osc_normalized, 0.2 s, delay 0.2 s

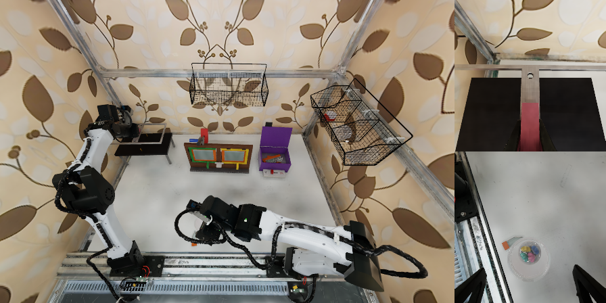R 129 35 166, 23 59 -77, 94 -35 0, 92. L 551 417 221, 71 2 -70, 2 -100 -1, 14. Camera -55 -54 801, 63 0 -78, 0 -100 0

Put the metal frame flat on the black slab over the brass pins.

[0.000, 0.000, 0.000, 0.000, 0.000, 0.000, -0.87, 0.004, -0.001, -0.034, 0.000, 0.000, 0.000, 1.00]
